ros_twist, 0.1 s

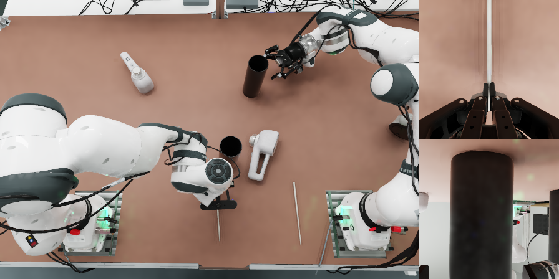R 572 -189 122, -49 86 -13, -87 -49 -1, 88. L 92 25 38, 1 1 -100, -4 100 1, 5. Camera -41 36 1041, 32 1 -95, -1 -100 -2

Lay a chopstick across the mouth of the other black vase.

right_twist: {linear: {x: 0.033, y: -0.055, z: 0.239}, angular: {x: -0.15, y: -0.22, z: 0.32}}
right_gripper: {position: 0.084}
left_twist: {linear: {x: 0.008, y: 0.001, z: 0.130}, angular: {x: 0.01, y: 0.00, z: 0.70}}
left_gripper: {position: 0.000}
